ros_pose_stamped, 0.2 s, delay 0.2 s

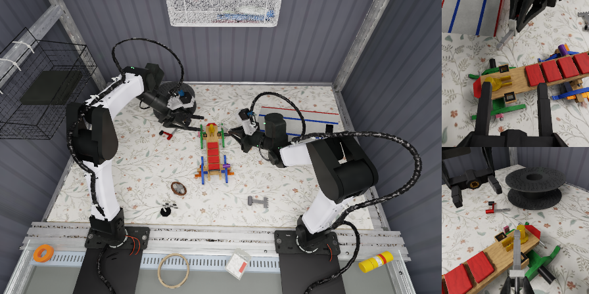R 353 -64 120, 50 81 -30, 84 -54 -8, 10. L 376 99 155, -8 -73 -68, -99 15 -5, 64. Camera -189 -47 818, 56 3 -83, 3 -100 -1
right_pose: {position: {x: 0.3527, y: -0.0640, z: 0.1197}, orientation: {x: -0.720, y: -0.366, z: -0.503, w: 0.308}}
right_gripper: {position: 0.0100}
left_pose: {position: {x: 0.3763, y: 0.0986, z: 0.1554}, orientation: {x: 0.591, y: -0.702, z: 0.275, w: 0.286}}
left_gripper: {position: 0.0635}

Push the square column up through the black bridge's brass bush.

right_pose: {position: {x: 0.3258, y: -0.0339, z: 0.1337}, orientation: {x: -0.612, y: -0.464, z: -0.540, w: 0.345}}
right_gripper: {position: 0.0000}
left_pose: {position: {x: 0.3511, y: 0.0676, z: 0.1645}, orientation: {x: 0.515, y: -0.727, z: 0.303, w: 0.338}}
left_gripper: {position: 0.0232}
